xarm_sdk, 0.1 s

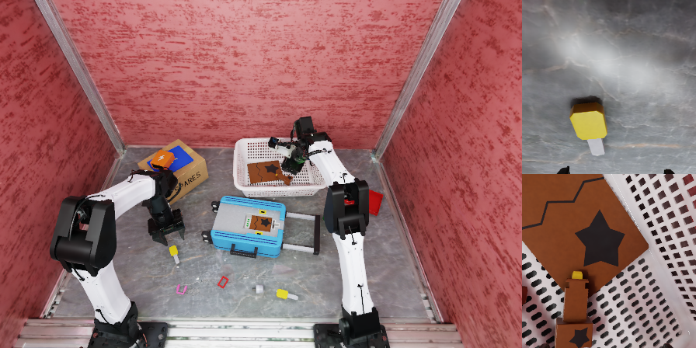R 570 -156 111, 44 28 -86, 85 -43 30, 57. L 271 230 61, -23 -15 -96, 39 -92 5, 48. Camera -135 -45 882, 64 -1 -77, 1 -100 1
right.set_servo_cartesian([570.0, -156.3, 111.5, 160.9, -25.1, 71.7])
right.set_gripper_position(538)
left.set_servo_cartesian([270.9, 229.7, 61.1, 177.0, 15.5, 22.1])
left.set_gripper_position(449)

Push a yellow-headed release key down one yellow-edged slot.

right.set_servo_cartesian([570.2, -156.0, 107.4, 161.4, -24.9, 71.5])
right.set_gripper_position(539)
left.set_servo_cartesian([265.2, 235.5, 62.0, 179.5, 17.9, 27.1])
left.set_gripper_position(447)
